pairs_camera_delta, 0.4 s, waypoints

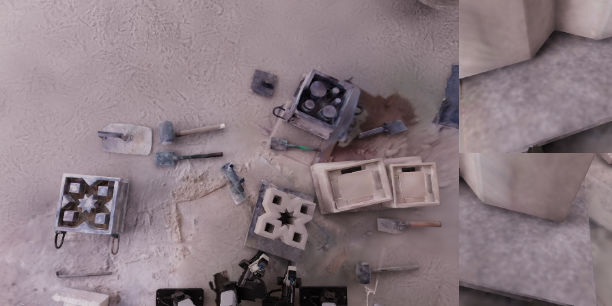R 266 491 1323, 17 -80 58, 98 12 -12, 0. L 131 443 1318, 47 -63 63, 80 60 1, 0. Camera 1377, 6 -12 -99

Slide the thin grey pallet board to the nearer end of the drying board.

R: position x=+0 y=+1 z=+18 rotation rx=-3.3 ry=-1.9 rz=+1.4 | L: position x=+19 y=+14 z=-1 rotation rx=-0.2 ry=-0.2 rz=+0.9
